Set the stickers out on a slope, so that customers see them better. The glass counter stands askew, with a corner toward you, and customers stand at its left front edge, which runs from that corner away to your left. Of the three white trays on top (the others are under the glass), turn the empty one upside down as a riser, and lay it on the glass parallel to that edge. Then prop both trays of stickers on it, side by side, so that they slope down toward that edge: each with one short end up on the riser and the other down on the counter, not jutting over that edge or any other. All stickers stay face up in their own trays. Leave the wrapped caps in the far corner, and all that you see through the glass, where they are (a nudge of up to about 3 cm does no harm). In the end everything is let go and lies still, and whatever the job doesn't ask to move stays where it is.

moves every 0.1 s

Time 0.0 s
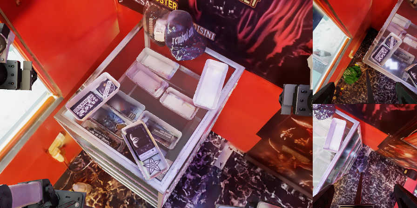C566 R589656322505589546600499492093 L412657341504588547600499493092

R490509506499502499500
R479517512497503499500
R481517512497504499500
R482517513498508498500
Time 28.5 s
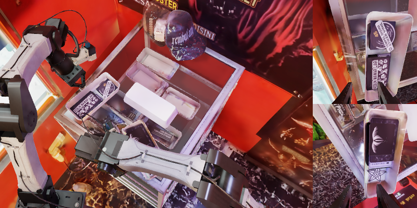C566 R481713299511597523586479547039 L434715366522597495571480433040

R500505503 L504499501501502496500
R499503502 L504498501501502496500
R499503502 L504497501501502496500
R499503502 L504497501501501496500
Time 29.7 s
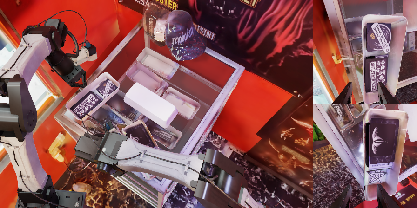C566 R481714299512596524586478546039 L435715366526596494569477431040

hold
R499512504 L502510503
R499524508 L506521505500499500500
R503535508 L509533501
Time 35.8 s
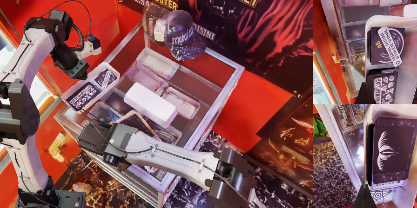C566 R483706303507596526577479560002 L441706366526597496570478432001

R507501502499486499499
R512501502499479499499
R519498501499474499499
R519492501499472501499
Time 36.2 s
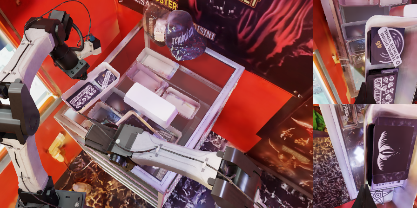C566 R485708305504596527565477572002 L441706366526597496570478432001

R518489500499470502499
R517492499498469501499
R518495497497468500499
R517496496497467500499
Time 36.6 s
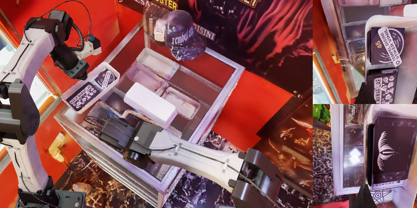C566 R491707306497596527544477587002 L441706366526597496570478432001

R516496496497467501499
R515496496497467501499
R514496496497467501499
R512496496498467500499 L504499496501499499499
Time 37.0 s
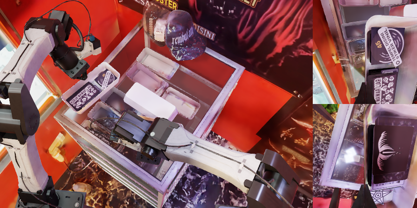C566 R496706308492597524518477596002 L441706366526597496570478432001

R510496497498466501499 L509498492502498498499
R508496498498466500499 L515498485502497497499
R507496499498466500499 L521492480504496496499
R506496500499467499499 L526484478506496495499
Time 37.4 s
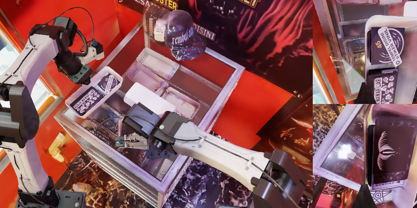C566 R499706311489597521489477597002 L444709362526597497572479434001

R505495501499467499499 L528481477507495494499
R504493501499467499499 L528484476506494494499
R502492502499467499499 L528487475505493494499
R499490504500467500499 L527489474504493493499
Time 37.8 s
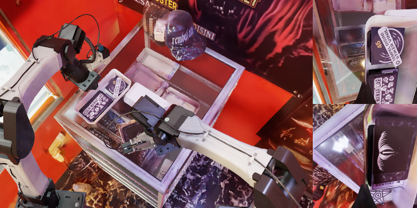C566 R502705313489598518461479590002 L452706356529596505574481436001

R497490506500467501499 L527489474504493493499
R497492506499467500499 L526493475505493493499
R498495506499467499499 L525497475506493492499
R497498506499467498499 L519506477506494492499
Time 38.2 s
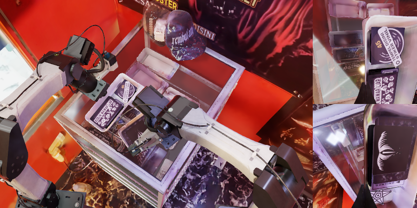C566 R503703317489598517437480575002 L459707350534593514576482438001

R497500505499467498499 L514514480506495492499
R496508502500474498499 L508514485504497494499
R495514498501481499499 L504510487502498495499
R494517496501487500499 L503503491502499496499
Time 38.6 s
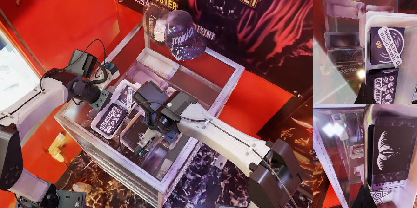C566 R502704320488598518422480559002 L461713347536591518578481441001

R499521493500491498499 L504499493503500496499
R502522491499494497499 L504497494503501496499
R501520491499494497499 L504498493503501496499
R501518490499495498499 L504498493502501496499
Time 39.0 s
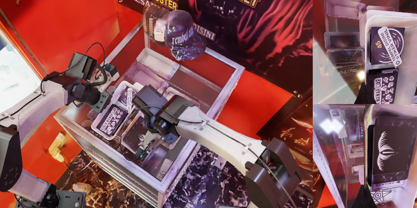C566 R503708321489597520420480556002 L461714347537591520578481441001

R501518491499495498499 L504497493502501496499
R501518491499495498499 L504497494503501496499
R500516491498495498499 L504497494503501496499
R501514490497496498499 L504496494502501496499
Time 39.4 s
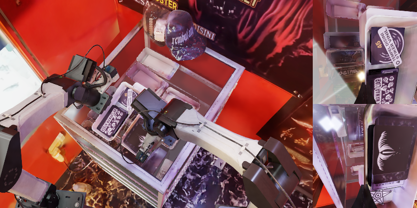C566 R503711321491597522418480554002 L461716347537591520578481440001

R501512490497496499499 L504494495502501496499
R501510490497496500499 L504493495502501496499
R500509491497497500499 L504494495502501497499
R500508491497497500499 L504494495502501497499
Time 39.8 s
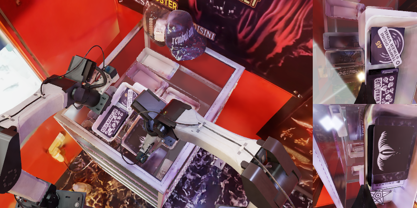C566 R503712320492597522418481554002 L461715346538590521578481440001

R500508491497497500499 L503495496502501497499
R500507492497497500499 L503497497
R499503495498498500499 L502499498
R498501497
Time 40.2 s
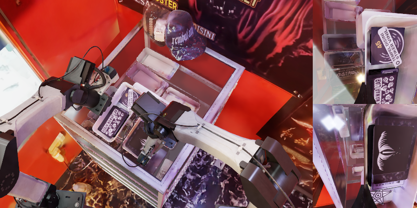C566 R503713319493598520417483553002 L462714346541589522577480439001

R498500497
R498500498
R499500498
hold
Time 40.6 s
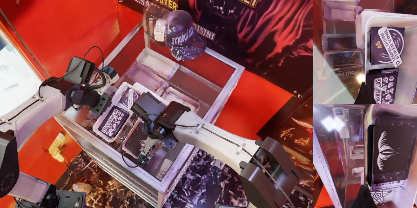C566 R503713319492598520417483552002 L462714346541589522577480439001

hold
hold
hold
R499505502 L501505501
R498510503 L502509501
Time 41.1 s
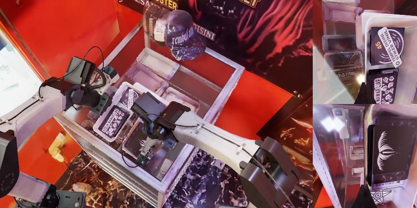C566 R502714319491598520417482552002 L462714346541588523577480439001

R498513504 L502512500
R501511502 L500512499
R501509502 L500513500497499501499
R500508504 L500514500497499502499
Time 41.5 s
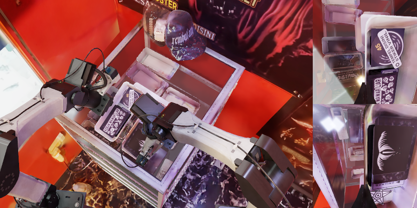C566 R502716319491598520417482552002 L463715347542587524576480439001

R499510505 L500517500497499502499
R501511504 L499519499496499502499
R501510504 L498519499496499502499
R501507503 L498516499496499502499
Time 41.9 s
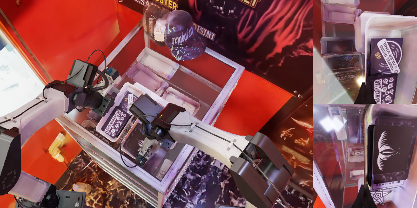C566 R501719320491598519416482552002 L464717347542587524576480439001

R501504503 L498513499497499502499
R502503502 L498512499497500502499
R502502502 L498511499497500502499
R502502502 L498511499497500502499
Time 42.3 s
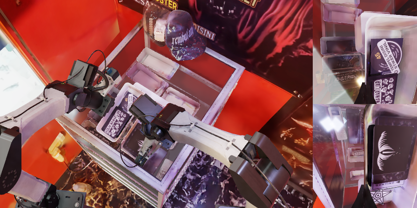C566 R501719320491598519416482552002 L464718347542588524577480439001

R502502502 L498511499497500502499
R501502502 L498509499498500502499
R501502501 L498504500
R501501501 L498504499
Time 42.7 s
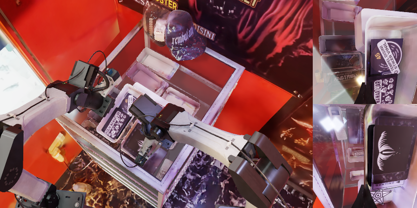C566 R501720320491598519416482552002 L464719347542588523577479439001

L498504500
L498504499
L498504499
L498504499
L498504499
R501501501500500500539 L498503499499499501539
R501501501500500500539 L498503499499499501539
R501501500500500500522 L498502499499500501522
L499497500
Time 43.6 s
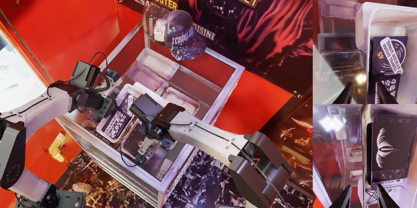C566 R501720321491598519416482552039 L463721346540589521577479440039

L500496501
L500495501
R498481501504500505500 L500476504507500498500
R497462502507500509500 L501457506512500495500
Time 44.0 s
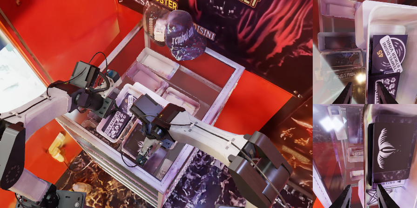C566 R501719320491598520416481552039 L463719346541589522577480440039

R503440505508501510500 L492437506509500496500
R510424507508502509500 L481429504503500499500
R524428519506507507500 L471427512501501499500
R531434532506512507500 L464427518503502498500
